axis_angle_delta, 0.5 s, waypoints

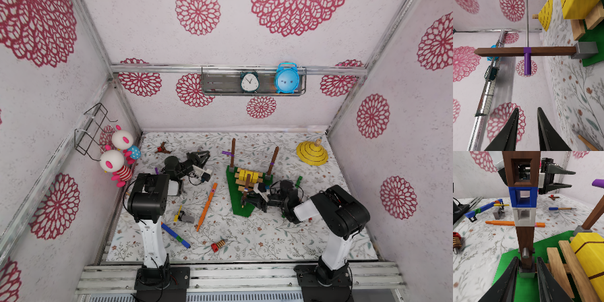R 299 -33 71, 24 94 -25, 97 -25 0, 29. L 481 151 149, 63 -78 0, 2 1 -100, 29. Camera -93 83 909, 62 -3 -79, -2 -100 2

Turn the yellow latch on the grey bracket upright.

right position: 0.2 0.8 0.1; rotation: 0.38 -0.41 -0.83 1.4; gripper: 3.0
left position: 0.0 0.0 0.0; rotation: 0.14 -0.51 -0.85 0.6; gripper: 3.0
